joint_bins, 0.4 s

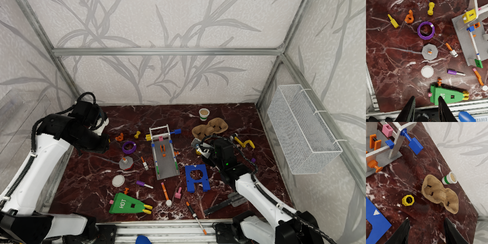R joints 22 62 33 -3 2 -44, 324 -182 168, 80 29 -53, 59 -54 60, 47. L joints -14 78 90 -84 -2 -6, 261 240 268, 31 -4 -95, -14 -99 0, 31. Camera -121 -72 892, 63 0 -78, -1 -100 0

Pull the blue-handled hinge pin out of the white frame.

120 180 107 229 93 86 129 128 128 128 128 128 128 80
